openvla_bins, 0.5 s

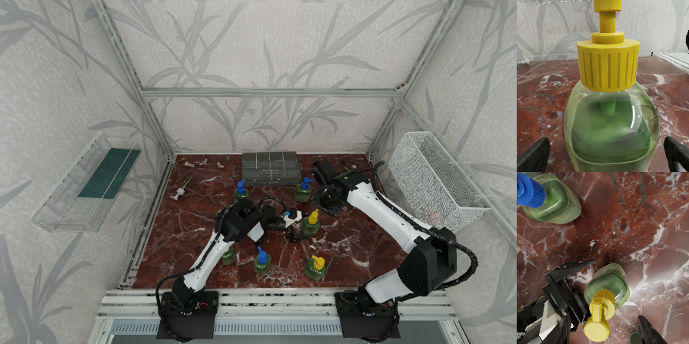R 241 136 808, 1 40 92, 85 47 -22, 51. L 207 231 907, 100 6 -2, -6 77 -64, 92. Camera 886, -1 -64 -77

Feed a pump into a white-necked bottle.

157 102 147 126 122 89 127 123 118 110 141 141 124 253
